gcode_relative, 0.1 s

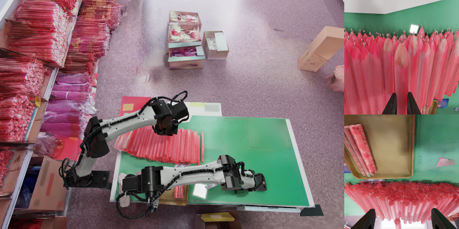R -2 24 140, 27 -4 -96, 11 99 -1, 68. L 207 -7 126, 5 -9 -100, -8 -99 8, 13. Camera -126 -25 967, 46 0 -89, 2 -100 1

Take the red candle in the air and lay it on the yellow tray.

T1 G91 G1 X0.0 Y0.0 Z0.0 A0.0 B0.0 C0.0 S68.4
T2 G91 G1 X-5.2 Y1.2 Z0.1 A0.7 B0.0 C-0.1 S10.1
